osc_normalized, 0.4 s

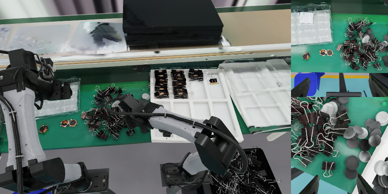R 247 -5 120, 44 21 -87, 42 -91 -1, 56. L 273 274 319, 46 -2 -89, 1 -100 3, 92. Camera -143 -45 877, 56 -3 -83, -7 -100 -2

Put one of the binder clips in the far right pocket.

[-0.085, 0.123, -0.153, -0.009, 0.048, 0.041, -0.22, 0.000, 0.000, 0.000, 0.000, 0.000, 0.000, -1.00]
